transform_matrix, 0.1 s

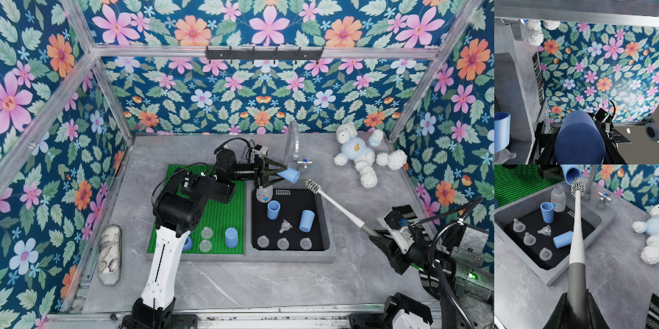R 177 -260 208, 69 44 -57, 63 -76 18, 19. L 408 -40 177, -4 -100 7, 6 7 100, 39. Camera -116 86 856, 63 -2 -77, -1 -100 1
right matrix: 0.355 0.629 0.692 0.177 0.480 -0.758 0.442 -0.260 0.802 0.176 -0.571 0.208; gripper: 0.019
left matrix: 0.997 0.056 -0.044 0.408 -0.048 0.067 -0.997 -0.040 -0.053 0.996 0.069 0.177; gripper: 0.039

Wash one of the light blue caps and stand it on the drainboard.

right matrix: 0.322 0.628 0.709 0.177 0.534 -0.739 0.412 -0.272 0.782 0.245 -0.573 0.205; gripper: 0.000
left matrix: 0.997 0.058 -0.043 0.403 -0.047 0.065 -0.997 -0.040 -0.055 0.996 0.068 0.176; gripper: 0.028
